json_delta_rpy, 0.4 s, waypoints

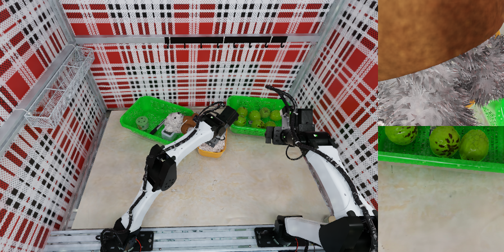R 334 -319 248, 68 -8 -73, -9 -100 2, 92. L 427 -69 159, 61 -6 -79, 64 -55 54, 92. Camera -157 71 883, 65 -2 -76, -3 -100 0

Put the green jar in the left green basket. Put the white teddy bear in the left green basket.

{"right": {"position": {"x": 0.1, "y": 0.2, "z": -0.1}, "grip": 1.00}, "left": {"position": {"x": 7.8, "y": -7.0, "z": -14.2}, "rotation": {"roll": -1.1, "pitch": 0.6, "yaw": -1.7}, "grip": 0.54}}
